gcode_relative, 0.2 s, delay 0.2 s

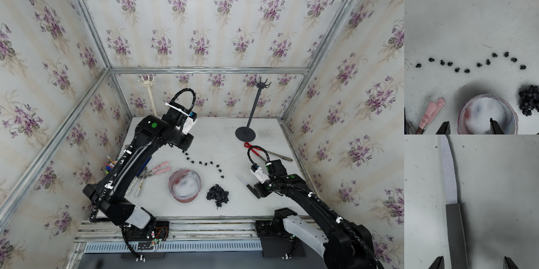R 186 -246 57, 33 16 -93, 53 -85 4, 49. L 280 120 318, 48 -26 -84, -53 -84 -5, 36. Camera -159 62 874, 65 -1 -76, -1 -100 1

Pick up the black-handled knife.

T1 G91 G1 X-0.3 Y-0.1 Z-0.7 A0.1 B0.1 C0.2 S48.0
T2 G91 G1 X-0.5 Y0.3 Z0.3 A0.0 B0.2 C-0.2 S34.4
